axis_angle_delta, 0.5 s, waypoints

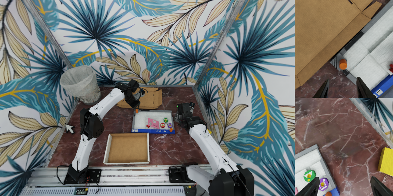R 304 -328 147, 53 -34 -77, -53 -85 1, 83. L 431 13 115, 17 -24 -96, -74 -67 4, 44. Camera -38 -64 798, 62 -1 -78, -1 -100 1

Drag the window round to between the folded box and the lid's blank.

right position: -3.0 -6.0 1.0; rotation: -0.62 -0.47 -0.63 11.1; gripper: 8.4
left position: 0.4 0.6 -3.0; rotation: 0.48 -0.46 0.75 3.0; gripper: 4.4
